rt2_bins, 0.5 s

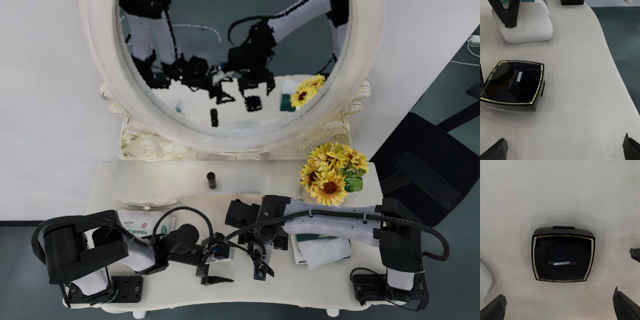R 123 -39 74, 4 1 -100, 14 99 2, 87. L 68 51 36, -12 -88 -46, -99 12 4, 92. Camera -91 37 928, 49 -2 -87, -1 -100 1

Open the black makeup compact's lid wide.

0 127 128 128 128 128 128 12 128 127 129 128 128 128 0
